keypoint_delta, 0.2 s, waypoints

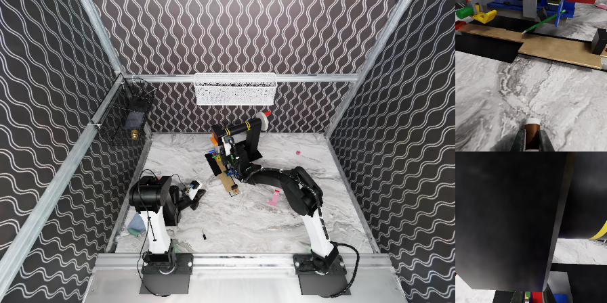R -21 750 625, -44 27 85, 89 0 46, 13. L -132 885 446, 65 39 65, 70 1 -71, 13. Camera 900, 0 78 63, 100 0 0

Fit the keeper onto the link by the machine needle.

R500500500507500503493500496 L500499498491508503509509485
